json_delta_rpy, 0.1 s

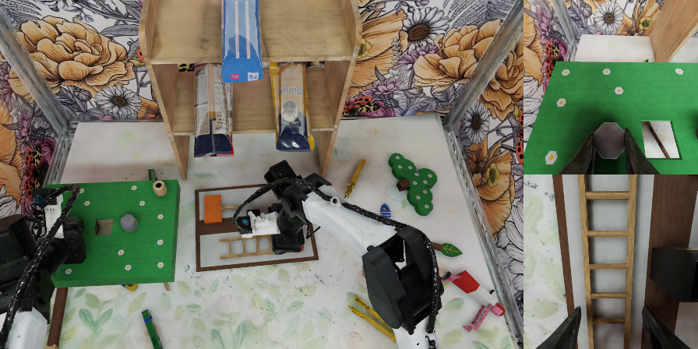R 364 -37 30, -1 26 -97, 100 8 1, 64. L 331 385 193, 79 3 -62, 3 -100 0, 28. Camera -8 14 926, 53 -2 -85, -2 -100 1

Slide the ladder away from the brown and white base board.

{"right": {"position": {"x": -0.9, "y": -0.4, "z": -1.9}, "rotation": {"roll": -0.2, "pitch": 0.3, "yaw": 0.0}}, "left": {"grip": 0.00}}
